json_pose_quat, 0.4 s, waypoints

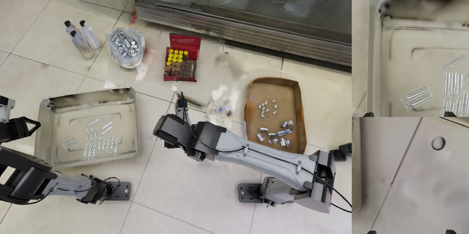R 190 25 179, 40 25 -88, 13 -97 -22, 60. L 213 553 171, 46 -18 -87, 15 -95 28, 60. Camera -4 3 851, 35 4 -94, 1 -100 -3
{"right": {"position": [0.190, 0.025, 0.179], "rotation": [0.121, -0.969, -0.039, -0.212], "gripper": 0.060}, "left": {"position": [0.213, 0.553, 0.171], "rotation": [0.119, 0.961, 0.104, 0.228], "gripper": 0.060}}

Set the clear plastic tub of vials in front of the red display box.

{"right": {"position": [0.184, 0.165, 0.120], "rotation": [0.159, -0.961, -0.030, -0.223], "gripper": 0.058}, "left": {"position": [0.223, 0.602, 0.123], "rotation": [0.127, 0.955, 0.102, 0.249], "gripper": 0.058}}
